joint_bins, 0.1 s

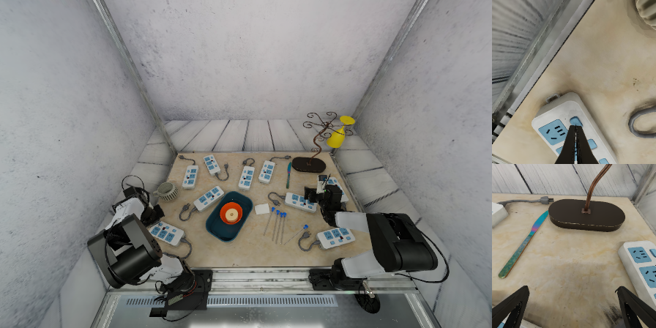R joints 0 90 26 35 4 -1, 396 -315 77, 88 -6 -48, -5 -100 5, 96. L joints 39 90 55 -46 -1 0, 227 493 59, 12 11 -99, 63 -78 -1, 0. Camera -55 60 801, 66 0 -75, -1 -100 0

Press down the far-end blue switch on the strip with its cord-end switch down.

128 128 128 128 128 128 255 129 132 128 128 129 128 0
